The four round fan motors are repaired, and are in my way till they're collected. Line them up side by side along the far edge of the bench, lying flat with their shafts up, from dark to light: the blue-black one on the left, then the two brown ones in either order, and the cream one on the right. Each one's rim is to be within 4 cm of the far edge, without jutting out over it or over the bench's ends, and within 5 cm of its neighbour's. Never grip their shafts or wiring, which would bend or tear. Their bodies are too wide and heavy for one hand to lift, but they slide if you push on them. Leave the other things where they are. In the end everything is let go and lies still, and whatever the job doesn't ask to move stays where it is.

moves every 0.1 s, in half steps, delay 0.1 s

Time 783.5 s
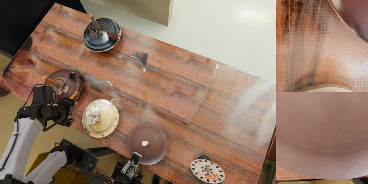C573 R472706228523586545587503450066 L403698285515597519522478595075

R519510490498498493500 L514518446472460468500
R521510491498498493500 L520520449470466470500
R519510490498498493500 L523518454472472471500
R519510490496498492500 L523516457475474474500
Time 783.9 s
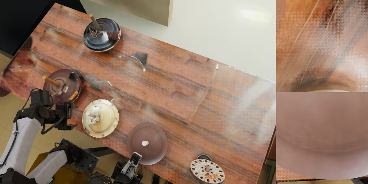C573 R472706228523586545587503450066 L403702280525596512500487599075

R519510490498498493500 L521512463478478476500
R521510491498498493500 L520510464480480478500
R521510491498498493500 L516508472481484482500
R519510490496498492500 L513506475483488486500
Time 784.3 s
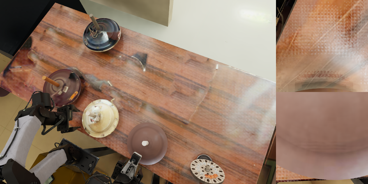C573 R472706228523586545587503450066 L405705277533594507488497599075

R519510490496498492500 L506498484491496495500
R519510490498498493500 L496492489499500502500
R519510490498498493500 L496490492
R521510491496498492500 L496490492
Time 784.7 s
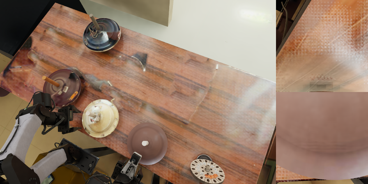C573 R472706228523586545587503450066 L405707276536593504486501599075

R521510491496498492500 L496490492
R519510490496498492500 L496490492
R519510490496496492500 L496490492
R519510490498498493500 L496490492
R519510490496498492500 L496490492
R519510490496498492500 L498490490
R521510491498498493500 L499492489
R521510491498498493500 L499496489
R519510490496498492500 L501498490
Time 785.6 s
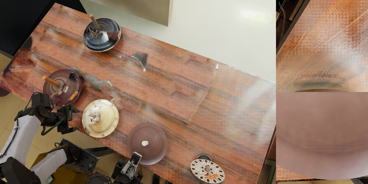C573 R472706228523586545587503450066 L405706276535593506485499599075

R519510490496498492500 L501498490
R519510490498498493500 L501498490
R521510491498498493500 L501498490
R521510491496498492500 L501498490
R521510491496498492500 L501498490
R519510490496498492500 L501498493
R518510491498496493500 L501498496
